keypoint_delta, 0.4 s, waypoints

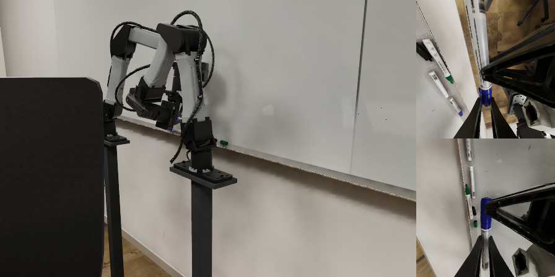R -101 222 1326, 63 30 71, 26 -95 17, 13. L -125 211 1377, -14 99 -3, -79 -13 -59, 17. Camera 330, 0 22 98, 100 0 0

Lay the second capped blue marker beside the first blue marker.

R498501503502490501496514497 L499501498516503509489498489
